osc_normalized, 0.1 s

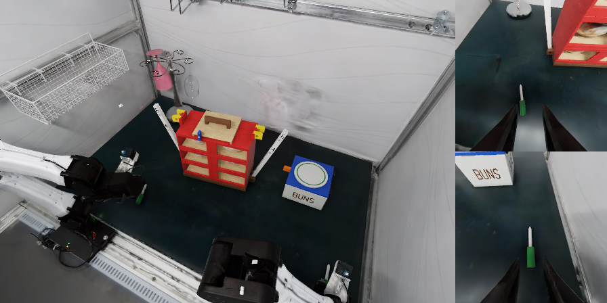R 161 -464 63, 76 -1 -64, 0 -100 2, 37. L 179 199 127, 71 13 -70, 19 -98 2, 38. Camera -134 -299 817, 61 30 -73, 44 -90 0

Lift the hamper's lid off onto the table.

[0.000, -0.001, -0.002, 0.000, 0.000, 0.000, 0.18, 0.037, -0.044, 0.071, 0.005, 0.013, -0.067, 0.18]
